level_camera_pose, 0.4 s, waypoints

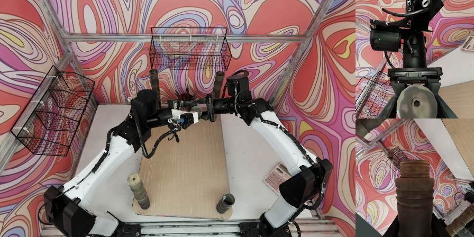R 56 523 474, -93 32 17, 15 76 -63, 36. L 65 480 425, 93 12 34, 14 76 -63, 47. Camera 894, 0 78 63, 100 -1 0
R514631369407532517515576437036 L516620356593512534514576437047

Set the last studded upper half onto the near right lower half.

R514630369407532517514576437030 L517620356593512534513576437028
